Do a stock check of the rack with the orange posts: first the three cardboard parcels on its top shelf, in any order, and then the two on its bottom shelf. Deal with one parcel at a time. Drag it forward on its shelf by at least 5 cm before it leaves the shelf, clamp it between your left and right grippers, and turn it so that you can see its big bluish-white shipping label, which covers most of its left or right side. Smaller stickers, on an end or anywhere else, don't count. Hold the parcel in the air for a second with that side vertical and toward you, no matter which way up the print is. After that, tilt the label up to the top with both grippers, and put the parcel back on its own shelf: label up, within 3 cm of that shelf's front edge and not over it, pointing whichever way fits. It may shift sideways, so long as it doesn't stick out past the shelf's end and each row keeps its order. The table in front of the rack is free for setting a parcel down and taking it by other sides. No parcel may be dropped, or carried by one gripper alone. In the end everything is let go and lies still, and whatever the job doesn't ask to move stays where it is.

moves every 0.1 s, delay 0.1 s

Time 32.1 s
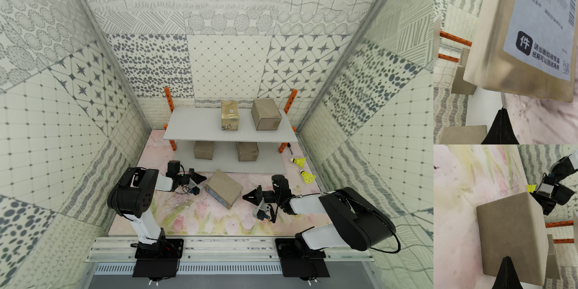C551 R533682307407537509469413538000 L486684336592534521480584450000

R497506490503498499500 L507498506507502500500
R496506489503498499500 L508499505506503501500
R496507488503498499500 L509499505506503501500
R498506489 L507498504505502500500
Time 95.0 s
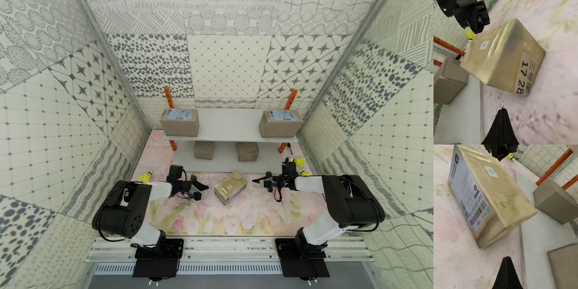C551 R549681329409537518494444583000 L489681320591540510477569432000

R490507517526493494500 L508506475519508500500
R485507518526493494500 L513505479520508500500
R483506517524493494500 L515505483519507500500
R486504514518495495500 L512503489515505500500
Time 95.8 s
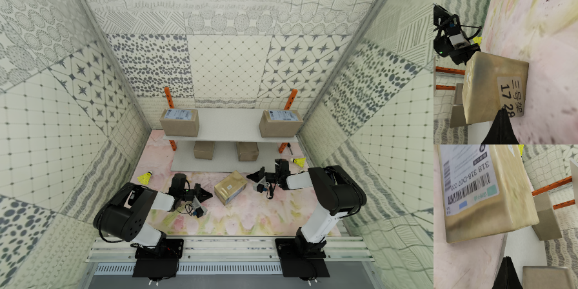C551 R543685337410536522480417552000 L495683311593536510470587461000

R491505506507498497500 L506508491504502501500
R491506505506498497500 L506508491503502501500
R491506504505498497500 L506506492504502501500
R491505503504498497500 L505506492503502502500
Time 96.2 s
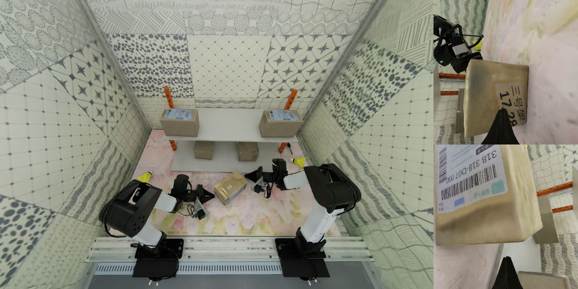C551 R540686339410536523477414545000 L498684311593535510469590468000

R494504502502498498500 L502506492
R496503501 L500506493
R498503500 L499506493
R498504498 L499506493
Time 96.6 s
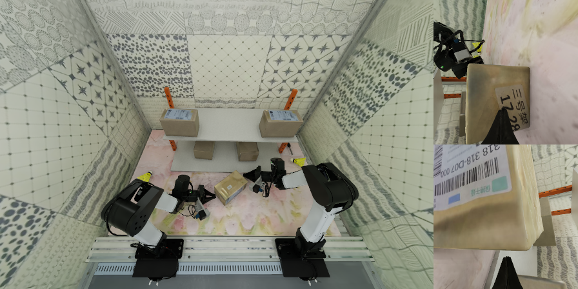C551 R539686340410536523475412541000 L499684310593535510468591472000

R498504498 L499505493
R498504498 L500504496
R498504498 L500502498
R499504497
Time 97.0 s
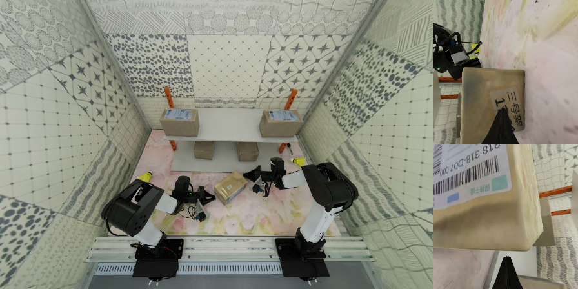C551 R539686340410536523475412540000 L499686309593537509467590471000

R500504497
R500502498
hold
hold
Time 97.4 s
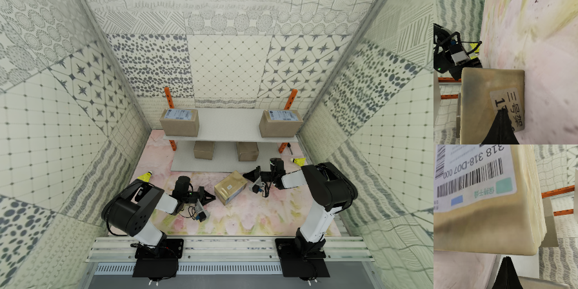C551 R539687340410537522474413542000 L499686309593537509467590471000

hold
hold
R498500497501501500500 L501500502499499499500
R497500495502501499500 L502500505500498499500
R492500490503502499500 L505499510
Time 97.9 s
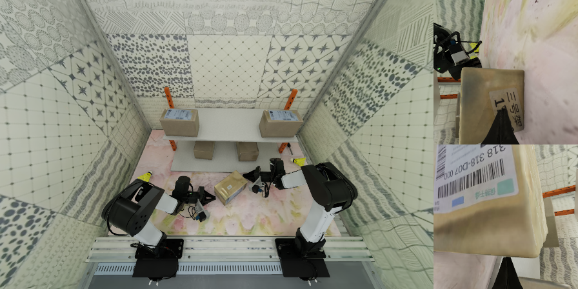C551 R538687339410538522474413542000 L499686309593537509467590470000

R489499487504502500500 L509497514502497499500
R486496484503500501500 L513492519504497499500
R485492484502499503500 L516487525507497498500
R489483481499495506500 L510475527510498496500
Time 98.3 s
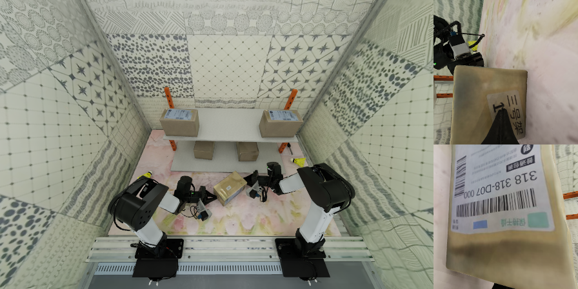C551 R535690334411540522472413541000 L501687310592538510467589468000

R490477471495490509500 L506464530514499493500
R492460468495488512500 L500448534514499491500
R494446466494488514500 L497431538515500488500
R493453467494487514500 L500437533515501489500
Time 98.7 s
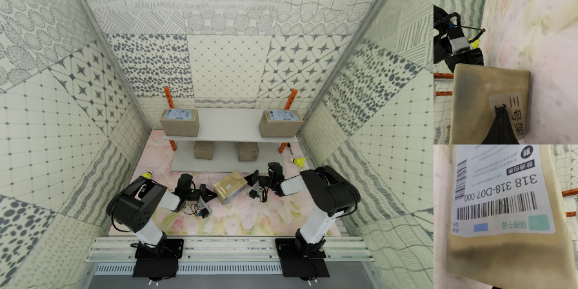C551 R536686334412539526473413541000 L500684314592536511469589467000

R492446468494486517500 L499435531513503487500
R492442469494486520500 L497437528509506485500
R490435474495484524500 L496431530507508481500
R489430483497482526500 L496426527507510478500
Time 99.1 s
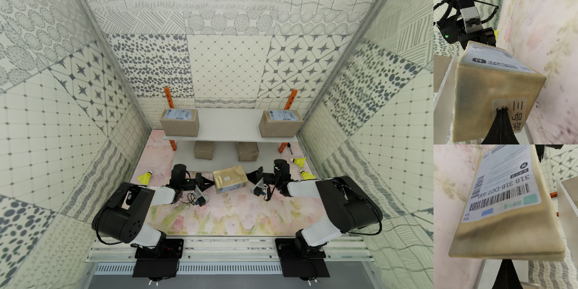C551 R536672332408530525482411542000 L497670325595526517479594471000

R489443486498482522500 L500439515506512480500
R490453489500482518500 L502454506504513484500
R493466490502486512500 L504469499504511489500
R494474491504489508500 L505476496505509493500
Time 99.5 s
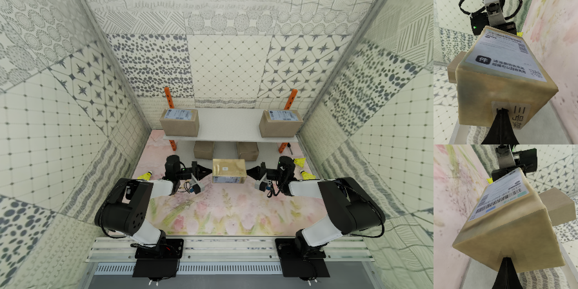C551 R534660331402513515496411546000 L495657333598510515494596473000

R495479493505492505500 L505482495506507496500
R495483496506494504500 L505487496505505497500
R495487497505496503500 L506491496504504498500
R495489497505497502500 L506494496503503499500
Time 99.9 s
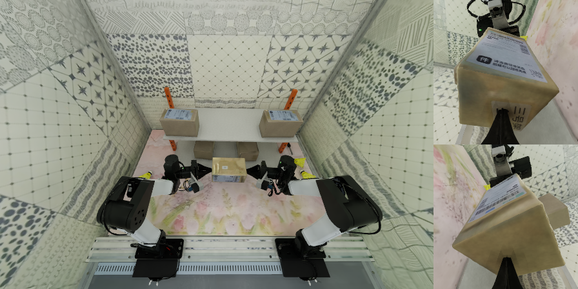C551 R534657331401509512498411545000 L495654333599506513497596474000

R495490497505497502500 L506496495503503500500
R495490497505498501500 L506497495503502500500
R495490497505498501500 L506497495503502500500
R495490497505498501500 L506497495503502500500
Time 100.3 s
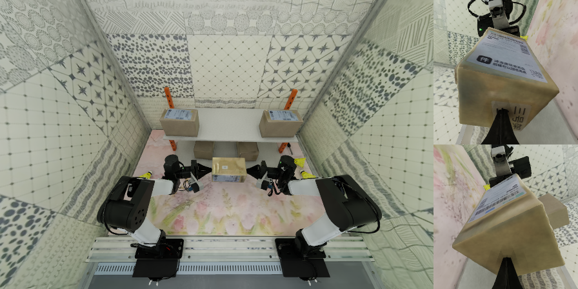C551 R534657331401509513498411545000 L495655333599506513497596474000

R495490497505497501500 L506496495503503500500
R495490497505497501500 L506495495503503500500
R495491497504498501500 L506495495503503500500
R495491497504498501500 L506495495503503499500
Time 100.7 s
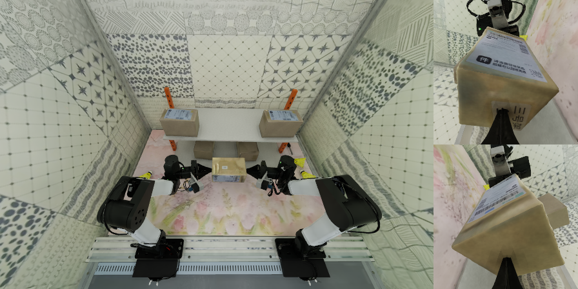C551 R534657331401509513498411545000 L495655333599507514497596474000

R495491497504498501500 L506495495503503499500
R496491497504498501500 L506494495503503499500
R496492497504498501500 L506495495502503499500
R496492497504498501500 L506495495502503499500
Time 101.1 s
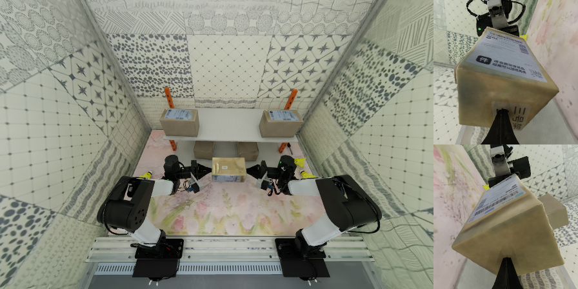C551 R534657331401509513498410544000 L495655333599506514497597474000

R495492497504498501500 L506495495502503499500
R495492497503498501500 L506496495502503500500
R496493497503498501500 L506496495501503500500
R496493497503498501500 L506496495501503500500
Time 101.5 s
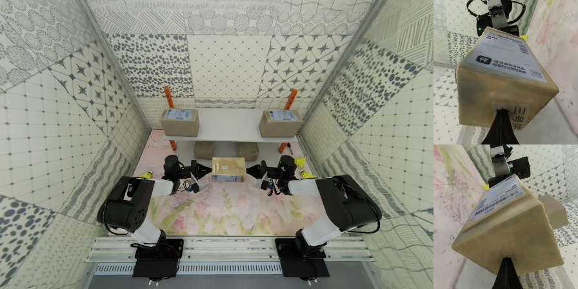C551 R534657331401508513498410544000 L495655333599506514497597475000

R496493497503498501500 L506496495502503499500
R496493497503498501500 L506495495502503499500
R496493497503498501500 L506495495502503499500
R496493497502498501500 L506495495502503499500
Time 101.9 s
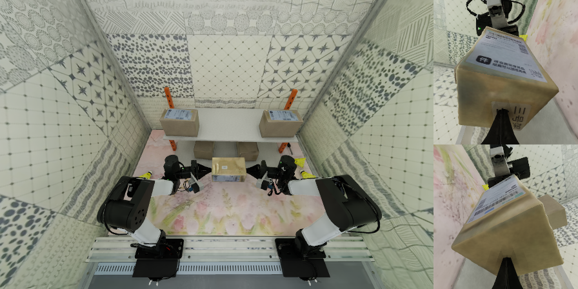C551 R534657331401508513498410543000 L495655333599506514497597475000

R496494497502498501500 L506495495502503499500
R496494497502498501500 L506495495501503499500
R496494497 L506496495501503499500
R496494496 L506496495501503500500
R496494496 L506496495501503500500
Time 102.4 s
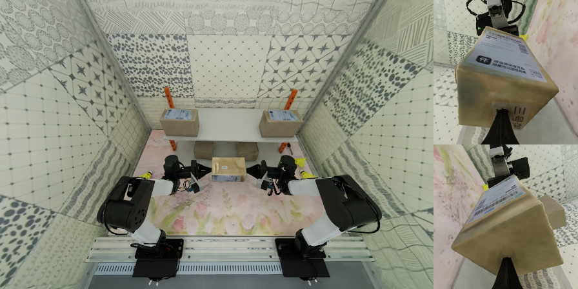C551 R534656331401508513498409542000 L495655333599506514497597475000

R496494496 L506496495501503499500
R496495496 L506495495502503499500
R496494496 L506495495502503499500
R496495496 L506495494501503499500
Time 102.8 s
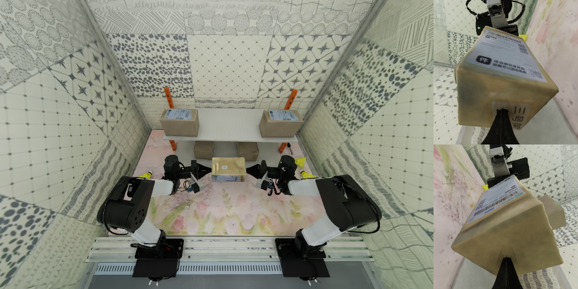C551 R534656331401508513498409542000 L495655333599507514497597475000

R496495496 L506495494501503499500
R495493495501497501500 L506493494501504499500
R495492494500496501500 L507490493501505499500
R495486495497497502500 L508484495498504498500
R494481496493498502500 L509477496495503498500
R493474495486499503500 L510469495489503497500
R493470494481499503500 L512464494484503496500
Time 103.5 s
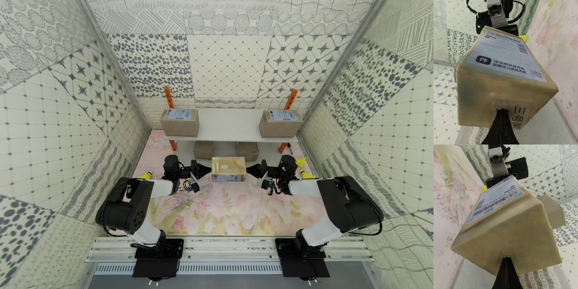C551 R534654331401507513499411545000 L495653333599507514498596471000

R492470493476500503500 L512463494479502496500
R491472493472500503500 L512464494475501496500
R491475493469500504500 L512464495473501495500
R490477494468501504500 L512464495473500495500
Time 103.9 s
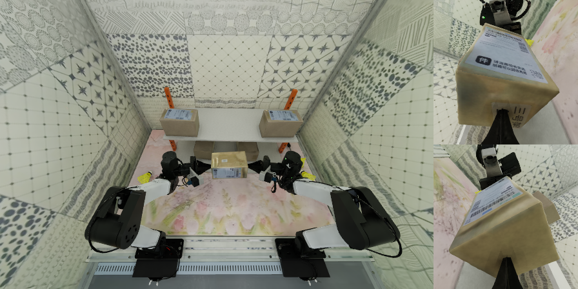C551 R534644331401506515504420559000 L495645333598506516502588453000

R490479494467501504500 L512465496473500495500
R490478495467501504500 L512463496473500494500
R491479495467502505500 L512461496475500494500
R491481496467502505500 L513460496475499493500
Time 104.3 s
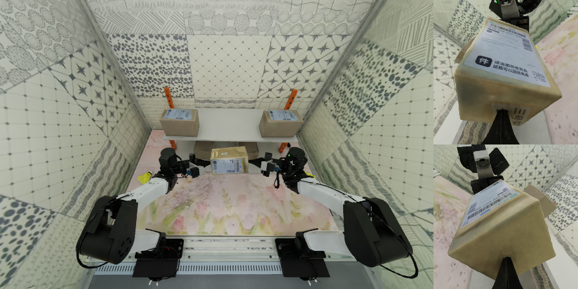C551 R534634332402505520513440579000 L495638335597508522511569428000

R491483496467502505500 L513459497477499492500
R490484498467502506500 L513457497478498492500
R490486499466503506500 L513455499479498491500
R490488499466503507500 L513453500480497490500
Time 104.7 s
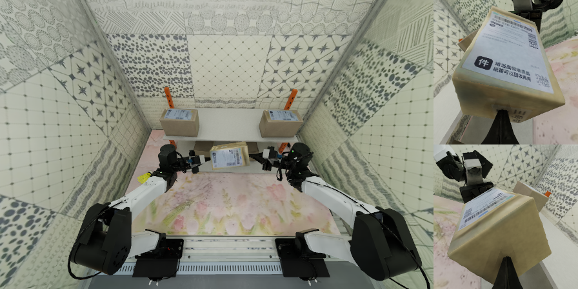C551 R534626334404504527522458588000 L496633337596510527519548415000

R490488500467503507500 L513453501482497490500
R489489500468504508500 L514453501483496489500
R488491502468504508500 L514455504483496489500
R488493504468504509500 L515457505483495488500
